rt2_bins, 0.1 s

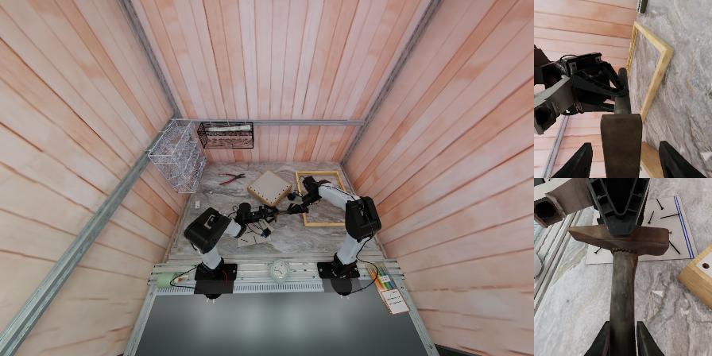R 271 -79 114, -23 75 -62, 97 18 -15, 21. L 254 5 119, 22 -97 -13, -16 10 -98, 56. Camera -114 66 878, 63 -2 -77, -2 -100 1

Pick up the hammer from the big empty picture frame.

0 128 128 128 128 128 128 255 128 128 127 128 129 128 98
